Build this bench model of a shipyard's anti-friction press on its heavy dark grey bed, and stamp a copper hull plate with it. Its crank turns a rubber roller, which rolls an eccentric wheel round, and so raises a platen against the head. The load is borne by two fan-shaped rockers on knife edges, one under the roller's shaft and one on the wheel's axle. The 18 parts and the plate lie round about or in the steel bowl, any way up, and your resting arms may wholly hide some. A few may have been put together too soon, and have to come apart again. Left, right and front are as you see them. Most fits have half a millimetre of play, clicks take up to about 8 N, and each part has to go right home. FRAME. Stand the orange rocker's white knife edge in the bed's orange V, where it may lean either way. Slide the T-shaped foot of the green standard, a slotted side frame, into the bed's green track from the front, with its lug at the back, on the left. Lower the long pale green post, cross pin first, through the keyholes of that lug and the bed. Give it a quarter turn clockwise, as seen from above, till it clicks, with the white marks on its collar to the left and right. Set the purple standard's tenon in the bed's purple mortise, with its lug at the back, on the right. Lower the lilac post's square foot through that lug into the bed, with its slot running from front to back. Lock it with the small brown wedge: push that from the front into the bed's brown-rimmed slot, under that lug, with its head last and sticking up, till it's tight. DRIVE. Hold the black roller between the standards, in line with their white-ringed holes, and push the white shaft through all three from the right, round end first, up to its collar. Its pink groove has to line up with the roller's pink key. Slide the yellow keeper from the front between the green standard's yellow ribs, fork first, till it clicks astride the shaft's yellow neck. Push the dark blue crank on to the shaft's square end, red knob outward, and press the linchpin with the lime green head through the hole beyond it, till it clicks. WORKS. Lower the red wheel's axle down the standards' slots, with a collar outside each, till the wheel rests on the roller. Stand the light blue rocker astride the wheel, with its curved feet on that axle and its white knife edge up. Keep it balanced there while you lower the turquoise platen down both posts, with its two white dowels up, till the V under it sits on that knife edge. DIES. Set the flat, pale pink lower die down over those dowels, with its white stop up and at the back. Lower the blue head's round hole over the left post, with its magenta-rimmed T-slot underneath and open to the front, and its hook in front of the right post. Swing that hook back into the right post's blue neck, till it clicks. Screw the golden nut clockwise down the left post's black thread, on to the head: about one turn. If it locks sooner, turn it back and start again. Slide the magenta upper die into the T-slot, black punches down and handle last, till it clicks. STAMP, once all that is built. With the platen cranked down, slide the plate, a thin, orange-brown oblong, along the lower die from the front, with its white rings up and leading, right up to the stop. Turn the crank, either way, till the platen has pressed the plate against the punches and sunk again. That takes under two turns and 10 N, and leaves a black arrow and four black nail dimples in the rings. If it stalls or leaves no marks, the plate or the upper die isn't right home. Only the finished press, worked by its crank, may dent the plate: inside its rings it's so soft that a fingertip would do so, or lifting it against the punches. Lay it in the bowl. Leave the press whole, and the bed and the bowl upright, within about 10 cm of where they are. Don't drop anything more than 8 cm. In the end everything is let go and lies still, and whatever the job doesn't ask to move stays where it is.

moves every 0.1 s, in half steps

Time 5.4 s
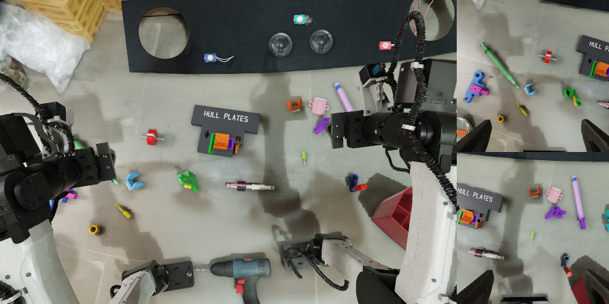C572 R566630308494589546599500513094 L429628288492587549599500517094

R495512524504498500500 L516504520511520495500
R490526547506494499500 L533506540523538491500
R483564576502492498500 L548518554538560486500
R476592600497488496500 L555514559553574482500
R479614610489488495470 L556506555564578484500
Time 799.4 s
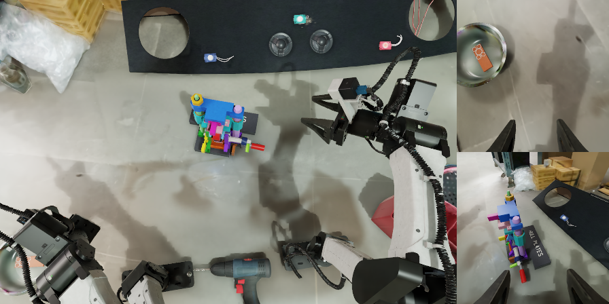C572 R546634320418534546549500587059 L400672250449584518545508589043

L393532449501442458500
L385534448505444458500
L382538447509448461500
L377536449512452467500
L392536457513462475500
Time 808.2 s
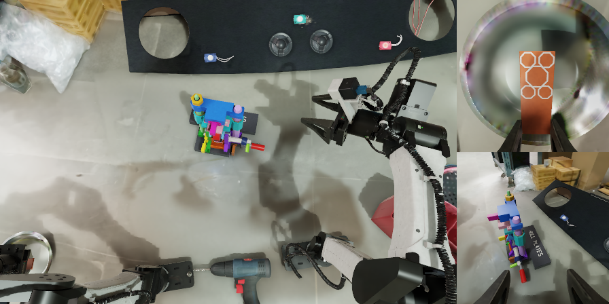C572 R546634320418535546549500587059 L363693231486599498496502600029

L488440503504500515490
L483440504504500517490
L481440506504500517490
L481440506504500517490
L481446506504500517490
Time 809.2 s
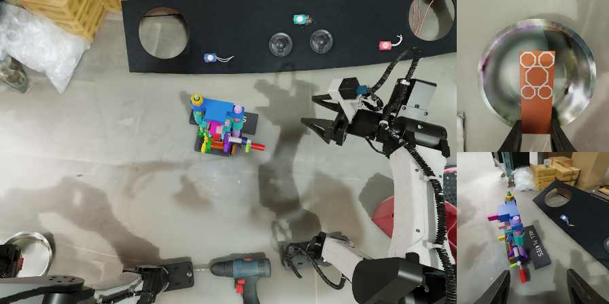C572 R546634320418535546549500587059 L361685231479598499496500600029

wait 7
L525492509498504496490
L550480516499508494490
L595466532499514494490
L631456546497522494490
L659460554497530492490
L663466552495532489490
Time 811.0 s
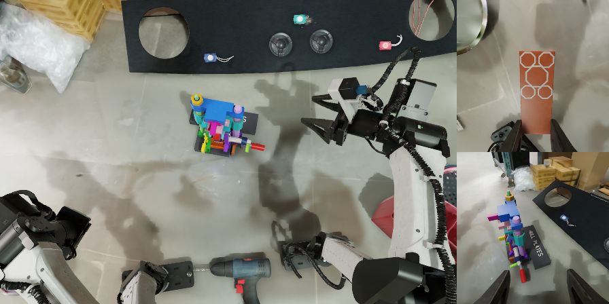C572 R546634320418535546549500587059 L410669254482598511549499587029

L641490535491566495490
L631492534491566495490
L623492535492568497490
L616490538494566499490
L614482544498568502490
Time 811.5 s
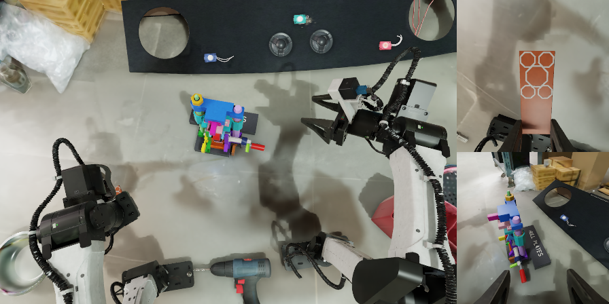C572 R546634320418535546549501587059 L438666265492598516588499548029

L618474555500566502490
L621474561500566504490
L627476566498560504490
L627476566498554504490
L624476570500542504490
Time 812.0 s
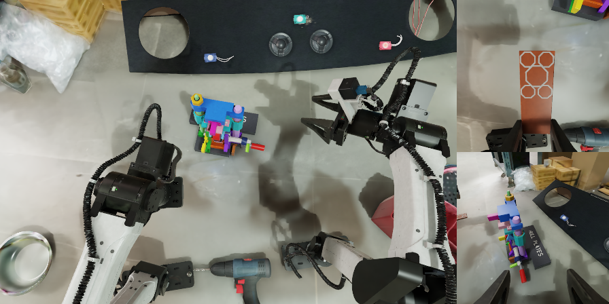C572 R546634320418535546549501587059 L466661277501598517600499500029

L620478571500536504490
L603482567499526506490
L585486563499518506490
L552492551499508506490
L527498544499502506490
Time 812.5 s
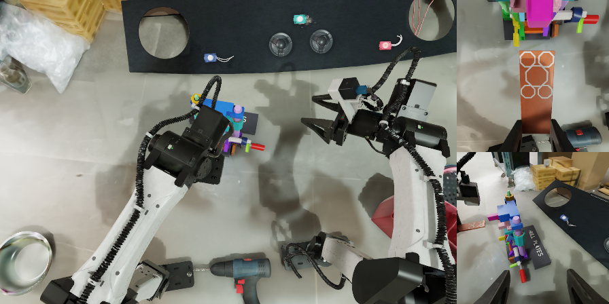C572 R546634320418535546549501587059 L486657291505598518598498481029

L507504539497498506490
L501506538497496506490
L500508534497496506490
L497508528497498506490
L493508521497498506490
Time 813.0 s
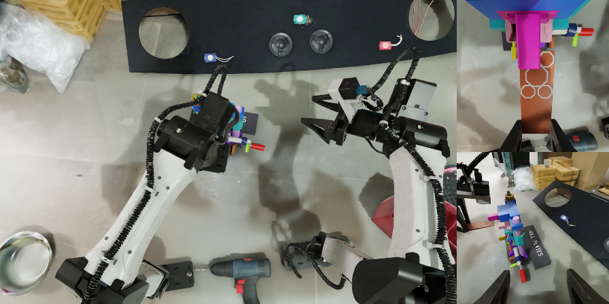C572 R546634320418535546549501587059 L488656296505598518598498481029

L494508519499498506490
L494508513497500506490
L495510511497500506490
L493510509497500506490
L493510507497500506490
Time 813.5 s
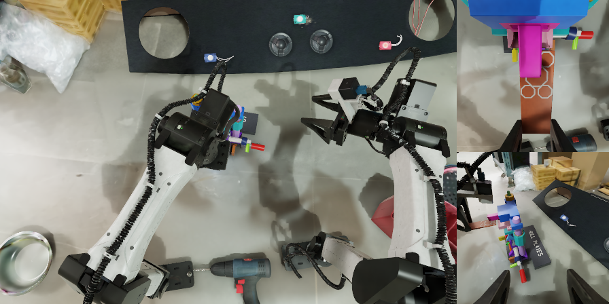C572 R546634320418535546549501587059 L489656298505598518598498482029

L493510507497500506490
L493510507497500506490
L493508507499500506490
L493504505
L496500503
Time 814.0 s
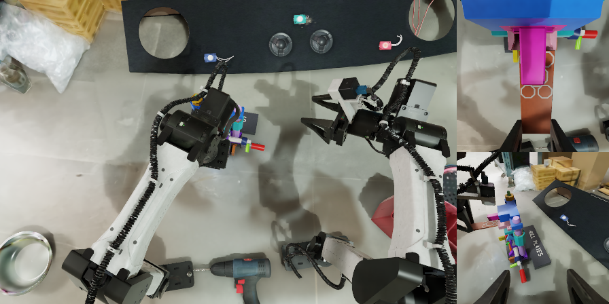C572 R546634320418535546549501587059 L488658298503599517598500482029

L496498502
hold
hold
hold
hold
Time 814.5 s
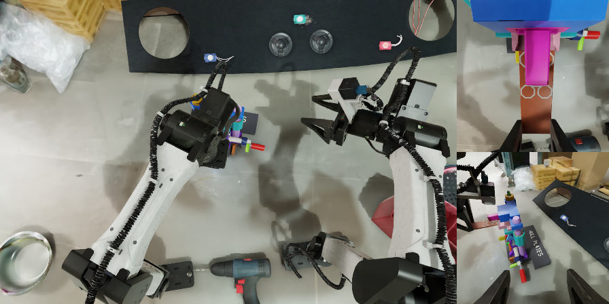C572 R546634320418535546549501587059 L488658299502598517598501482030

hold
L502500502
L502500504500500502490
L501502506
L501506506
L502508504
L502510502
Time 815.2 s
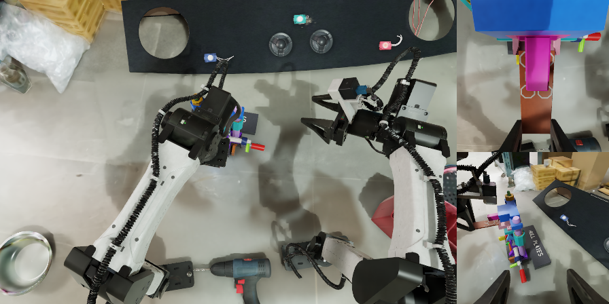C572 R546634320418535546549501587059 L488658299501598517598502482030

L502510504
L502510504
L503510506
L503512506
L503510508
L503508510
L503506510
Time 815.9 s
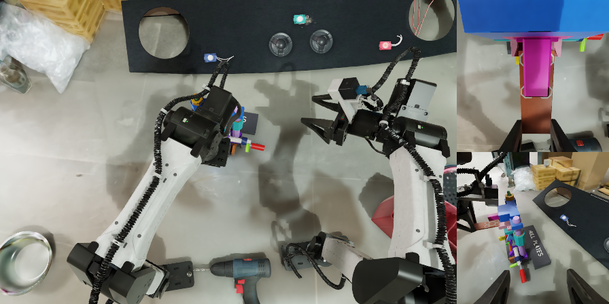C572 R546634320418535546549501587059 L488659300501599516598502482030

L503504512
L502504514
L502504514
L503504512
L503504508
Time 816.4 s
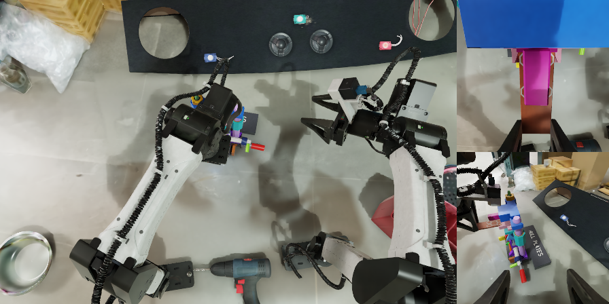C572 R546634320418535546549501587059 L488659301501599517598502482030

L501504506
L501504506
L501504506
L502504504
L502504504
L502504504
L502504504
L502504502
L502504502
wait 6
L502502498
L504502498496500502490
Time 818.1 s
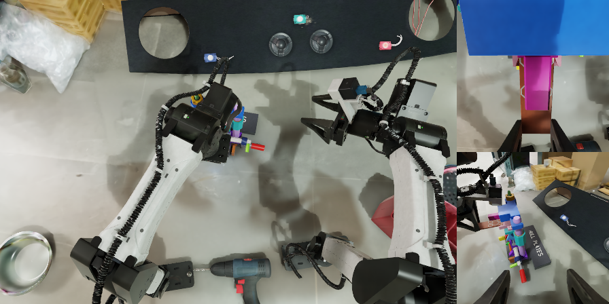C572 R546634320418535546549501587059 L488659302501599517598502482030

L503500504
L503500508
L501500508
L501500506
L502500504
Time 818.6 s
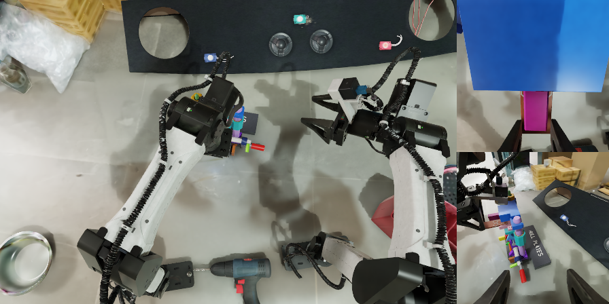C572 R546634320418535546549501587059 L489659306501598518598502483030

L502500504
L502500502
L502498502
L500498500
L500498500
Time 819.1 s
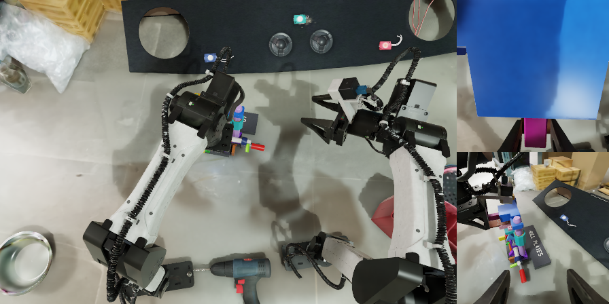C572 R546634320418535546549501587059 L490659309501598518599502483030

L500498500
L500498500
L500498500
L500498498
L500498498
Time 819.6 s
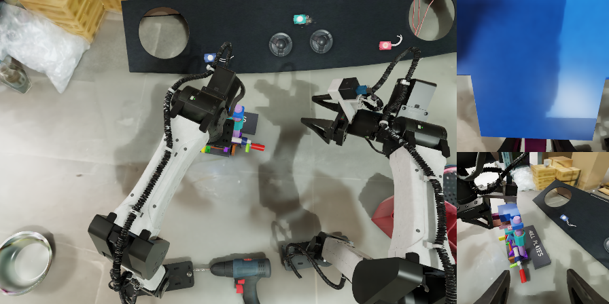C572 R546634320418535546549501587059 L490659312501598518599502483030

L500498496
L499498494
L499498494
L499498494
L500498496
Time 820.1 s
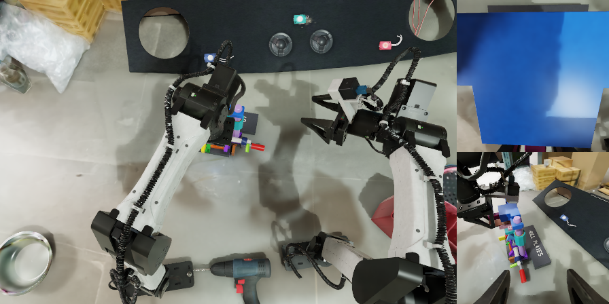C572 R546634320418535546549501587059 L490659313500598518598503483030

L500498496
L500500498
L500500498
L500500500
L500500502
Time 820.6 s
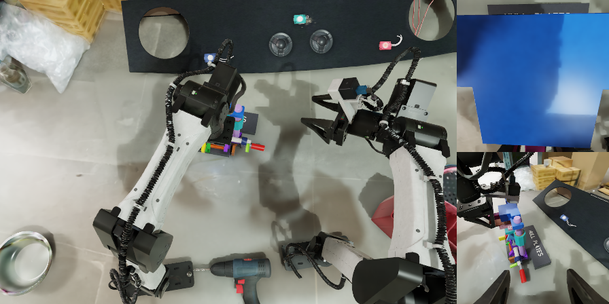C572 R546634320418535546549501587059 L490659313500599517598503482030

L502500502
hold
hold
hold
hold
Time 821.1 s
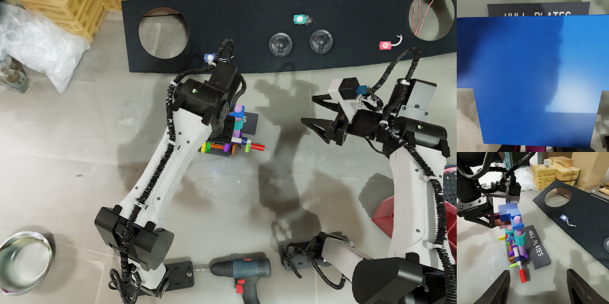C572 R546634320418535546549501587059 L490659313499599516598503482030

hold
hold
hold
hold
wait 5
L500502502502500500519
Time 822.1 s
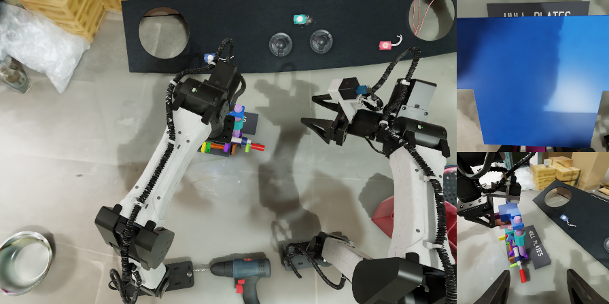C572 R546634320418535546549501587059 L490659313500599515598503482030

L500502502502500500519
L500502502502500500517
L500496496
L499492492
L499492490
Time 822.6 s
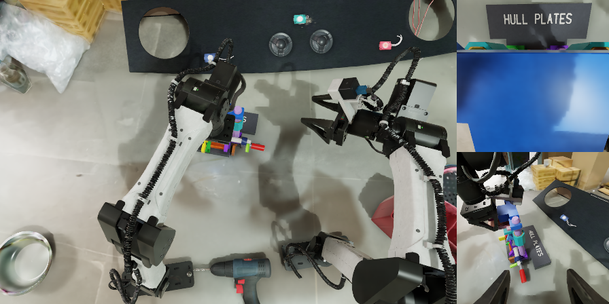C572 R546634320418535546549501587059 L490661314500599515598503482047

L500488482
L503482478
L498476468
L495466461506500497500
L494458449506500497500
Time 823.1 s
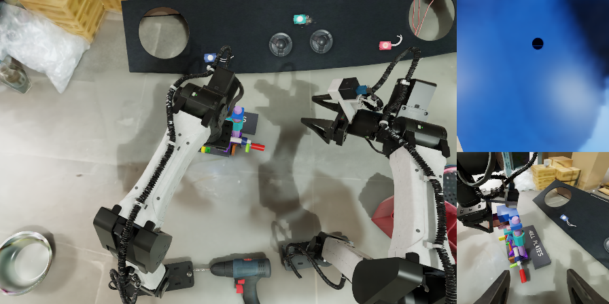C572 R546634320418535546549501587059 L489662310499599513598504482047

L495454443506500497500
L498460449506500497500
L497466455
L498476469
L498482480
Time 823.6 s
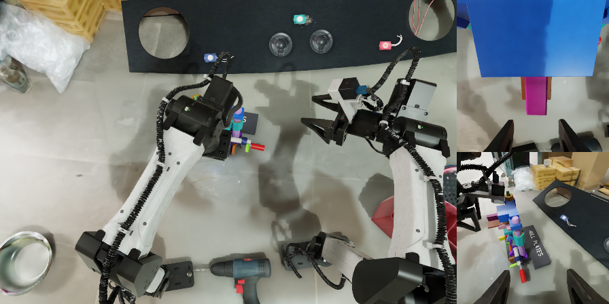C572 R546634320418535546549501587059 L488657303500599515598503480047

L498486484
L498486486
L498486486
L498486486
L500486486
L499490490
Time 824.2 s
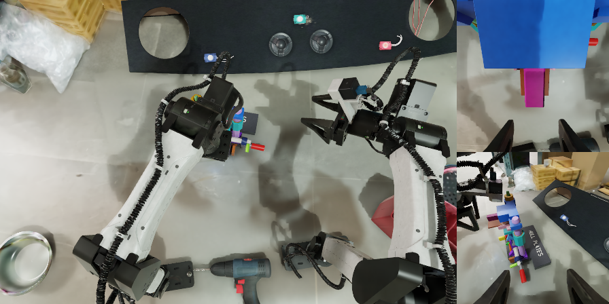C572 R546634320418535546549501587059 L489656303501599517598502481047

L497496494
L497502496
L496504498
L496504498
L496504498
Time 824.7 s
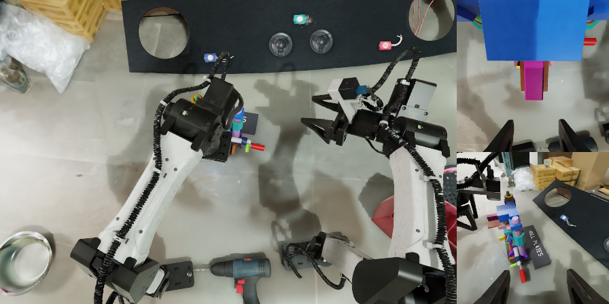C572 R546634320418535546549501587059 L489655302501599517598502482047

L496504500
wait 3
R498518504502500496500
R495538507507498491500
R493582509506496483480
R489610509507492475480
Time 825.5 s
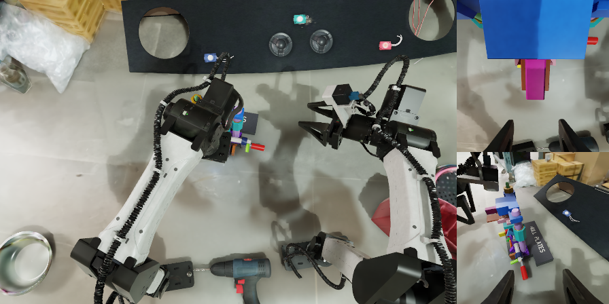C572 R545642319418537544548502588046 L488655302501599517598502482047

R487634508504488468489
R489646511502486464500
R488656515501484462500
R486660514501480462500
R480652514500476466500
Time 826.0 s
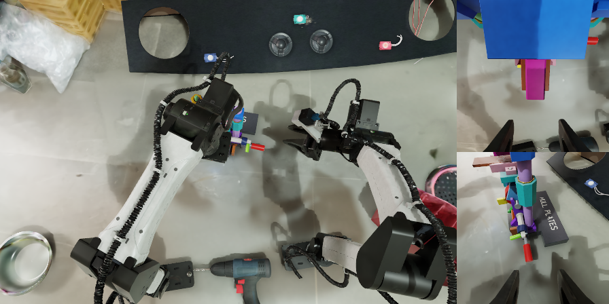C572 R540670317421553532538500593040 L488655302501599517598502482047

R474648515500474468500
R468626512501474474500
R465608508500476480500
R471576507500480486500
R475556505499484490500
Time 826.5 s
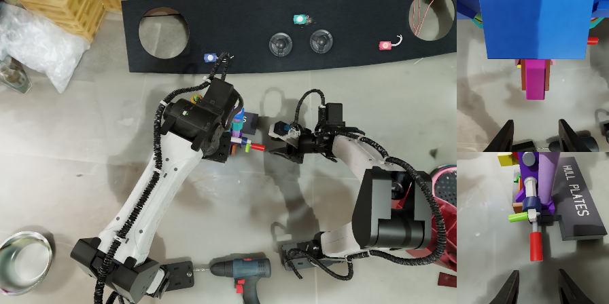C572 R533691317424563516523502597040 L488655302501599517598502482047

R487534505501490494500
R495520509503494494500
R499512512505498495500
R499510512504498497500
R499510510
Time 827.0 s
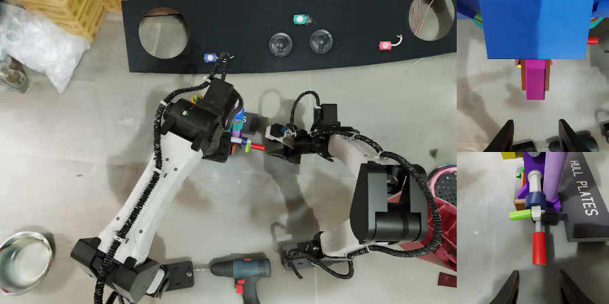C572 R532693317424563515520502598040 L488655302501599517598502482047

R499510508
R499510506
R499506506
R499502506
R501498506
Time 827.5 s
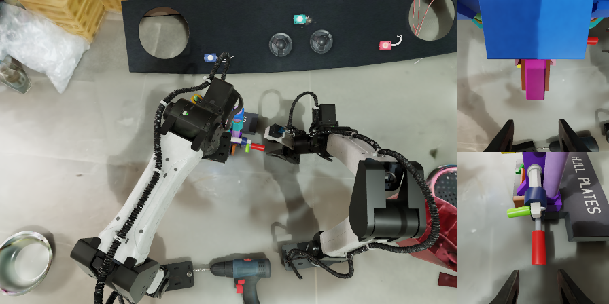C572 R532695317425564514520501598040 L488655302501599517598502482047

R501496506
R500498504
hold
hold
hold
R489508507
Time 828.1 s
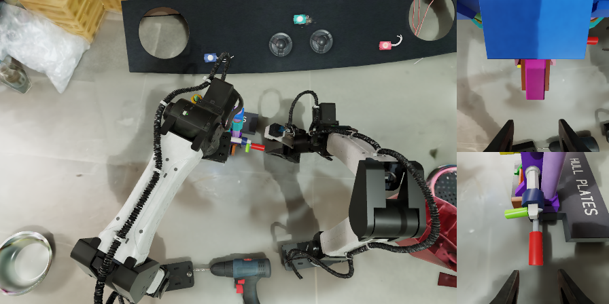C572 R531695318425564515519500598040 L488655302501599517598503482047

R480514516502502498500
R474518513
R476518511
R481518508
R484524500494506501500
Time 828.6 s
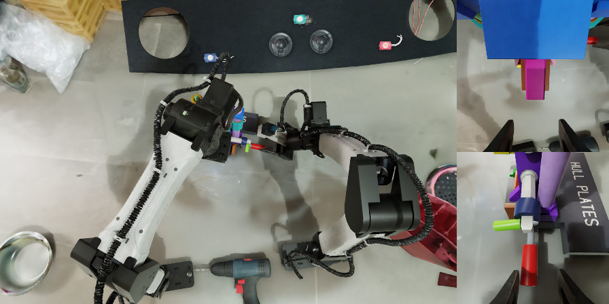C572 R527697321425564516518496598040 L488655302501599517598503482047

R483528492492504501500
R484530484490504501500
R492524483490504501500
R498518484490504501500
R502514486492504501500
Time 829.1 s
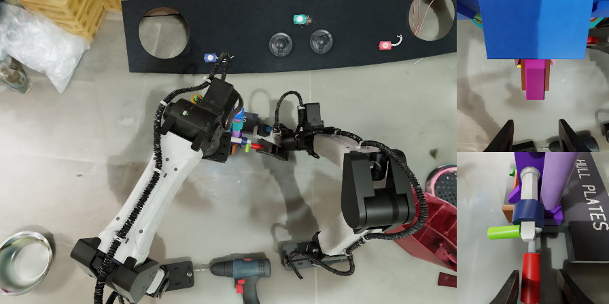C572 R524699321425564515517497598040 L488655302501599517598503482047

R502512486492504501500
R502512486492504501500
R502512486492504501500
R501510488492504501500
R501506492
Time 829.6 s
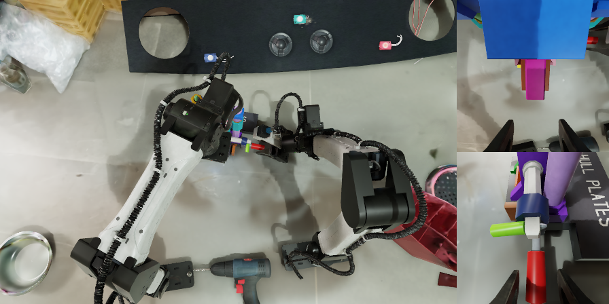C572 R524700319425565514519500598040 L488655302501599517598503482047

R500502496
hold
hold
hold
R500498500502500500495
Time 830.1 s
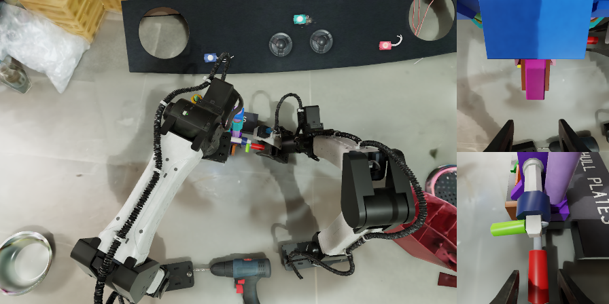C572 R524701319425565514519501598039 L488655302501599517598503482047

R500498500502500500495
R500498500502500500495
R500496502502500500495
R502496502502500500495
R500496502502500500495
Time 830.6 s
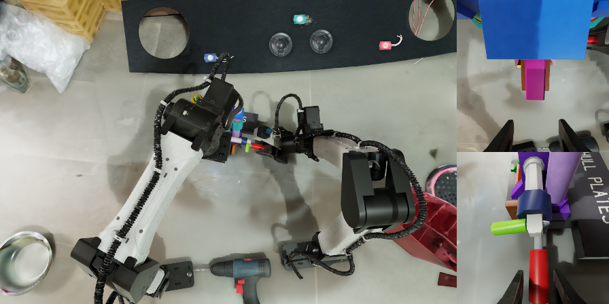C572 R524701319425565514519501598031 L488655302501599517598503482047

R500496502500500500495
R500496502500500500495
R500496502500500500495
R500496502500500500495
R500496502500500500495
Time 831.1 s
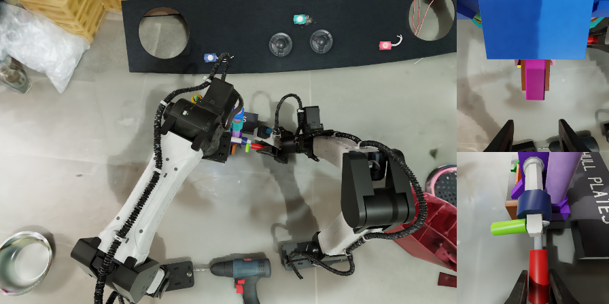C572 R524701319425565514519501598022 L488655302501599517598503482047

R500496502500500500495
R500496502500500500495
R500498502500500500495
R500498502500500500495
R500496502502500500495
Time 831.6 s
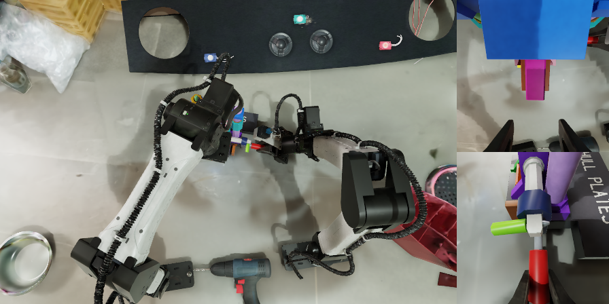C572 R524701319425565514519501598018 L488655302501599517598503482047

R500496502502500500495
R499498492498498500509
R496500481494498501500
R493500475494498503500
R492498469494498503500
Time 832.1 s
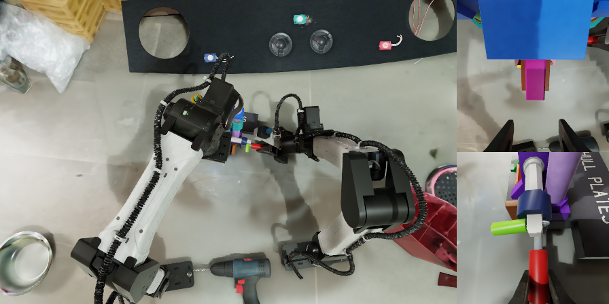C572 R524701319425565514519501598018 L488655302501599517598503482047

R489496460494498503500
R487490456496496503500
R487486460
R488480464502496504500
R488476466501496506500
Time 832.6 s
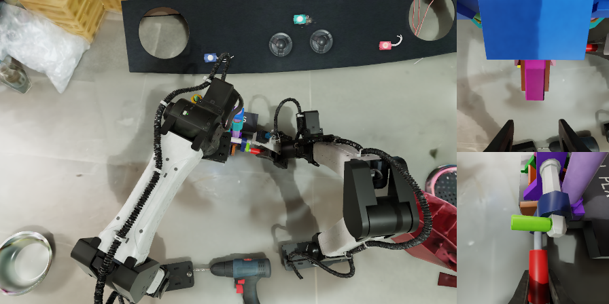C572 R523700314425565513520503598018 L488655302501599517598503482047

R488472468501496506500
R487470472501496506500
R487466474501496506500
R489462478503498506500
R488460482503498506500
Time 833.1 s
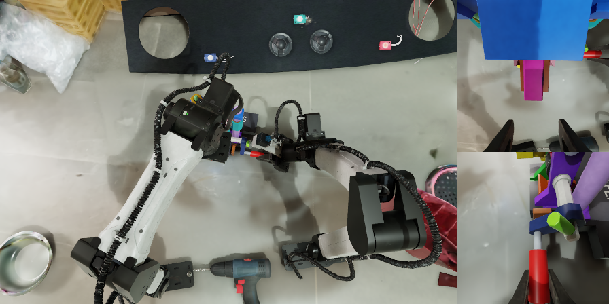C572 R523696310425565513519503598018 L488655302501599517598503482047

R492460487505498505500
R491460493505498505500
R494460499505498505500
R497460506506498503500
R499458510
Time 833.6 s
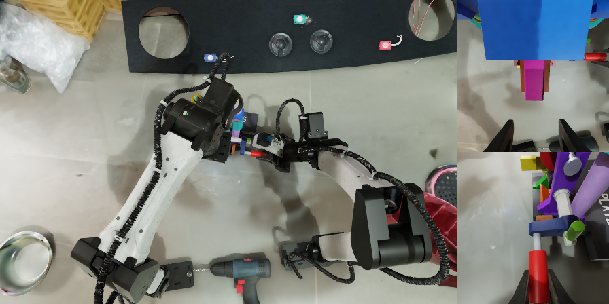C572 R523691309425565514520502598018 L488655302501599517598503482047

R500456516506500501500
R502460514
R502464514506500501500
R504468519
R503470523506498501500
